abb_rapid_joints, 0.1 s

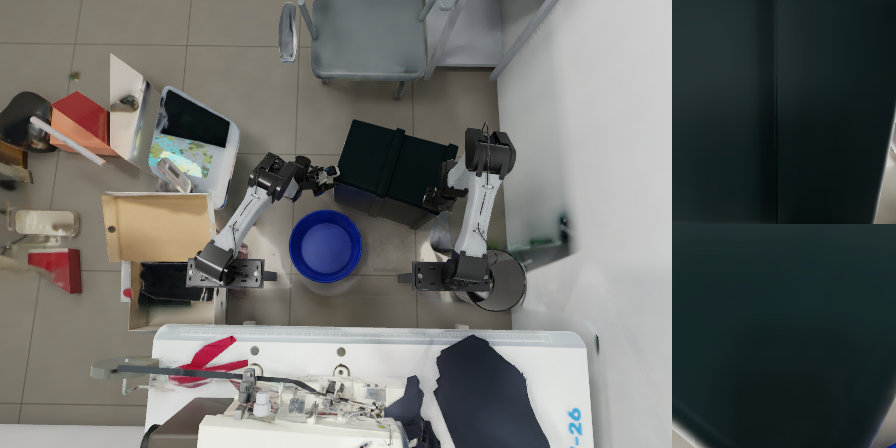R joints 155 198 105 47 39 31, -374 -21 366, -23 80 -56, 96 29 2, 44. L joints 173 161 57 13 2 10, -264 350 435, 2 3 -100, 30 95 4, 0. Camera 18 -6 1705, -16 0 -99, -2 100 0
T_ROB_R: MoveAbsJ [155.5,198.3,105.2,47.3,38.6,31.4], vmax, fine, tool0;
T_ROB_R: g_MoveTo 43.6;
T_ROB_L: MoveAbsJ [172.7,160.8,57.1,13.1,1.8,10.2], vmax, fine, tool0;
T_ROB_L: g_MoveTo 0.0;

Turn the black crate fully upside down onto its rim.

T_ROB_R: MoveAbsJ [154.3,196.8,105.6,49.1,42.5,31.7], vmax, fine, tool0;
T_ROB_R: g_MoveTo 42.5;
T_ROB_L: MoveAbsJ [172.3,163.7,58.6,14.1,2.3,9.9], vmax, fine, tool0;
